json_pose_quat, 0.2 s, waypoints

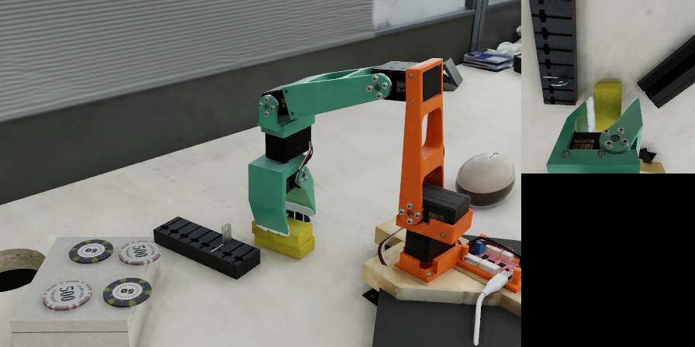R 141 -68 36, 0 -2 -100, -34 -94 2, 38. Camera 20 499 352, 22 -88 -42, -97 -24 -1
{"arm": {"position": [0.141, -0.068, 0.036], "rotation": [0.009, 0.985, -0.172, -0.001], "gripper": 0.038}}

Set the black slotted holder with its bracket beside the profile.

{"arm": {"position": [0.140, -0.068, 0.035], "rotation": [0.009, 0.985, -0.172, -0.002], "gripper": 0.040}}
